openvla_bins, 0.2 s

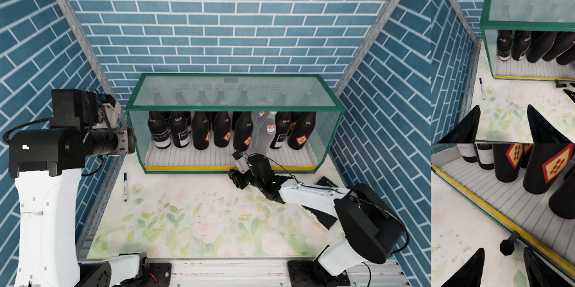R 83 124 797, -53 -8 84, 76 -49 43, 53. L -268 -10 524, -5 -6 100, 100 -3 5, 64. Camera 798, 1 -65 -76

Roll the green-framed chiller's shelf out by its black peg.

123 134 143 121 131 124 127 128 128 128 128 128 128 173
